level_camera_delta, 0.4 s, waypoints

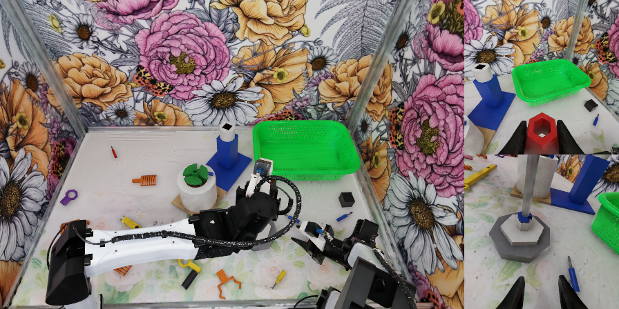R 201 800 369, -74 36 56, 51 -24 83, 36. L 90 581 405, 37 24 90, 93 -6 -37, 31. Camera 876, 0 76 65, 100 0 0

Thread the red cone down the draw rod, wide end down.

R500500500500500500501 L495523501499498506469
